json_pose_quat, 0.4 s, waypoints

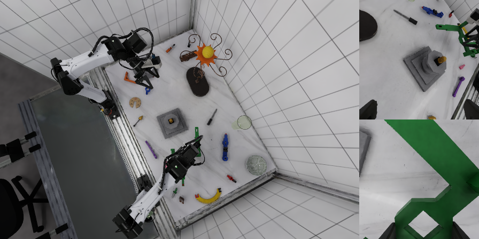R 301 -211 118, 25 5 -97, 32 -95 4, 60. L 325 211 240, 32 -72 -61, -59 -66 47, 99. Camera 297 -149 976, 8 16 -98, 89 -45 0
{"right": {"position": [0.301, -0.211, 0.118], "rotation": [0.003, -0.978, -0.163, -0.127], "gripper": 0.060}, "left": {"position": [0.325, 0.211, 0.240], "rotation": [0.345, 0.868, -0.229, 0.274], "gripper": 0.099}}

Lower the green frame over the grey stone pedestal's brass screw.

{"right": {"position": [0.307, -0.055, 0.182], "rotation": [0.047, -0.948, -0.297, -0.106], "gripper": 0.019}, "left": {"rotation": [0.346, 0.868, -0.229, 0.274]}}
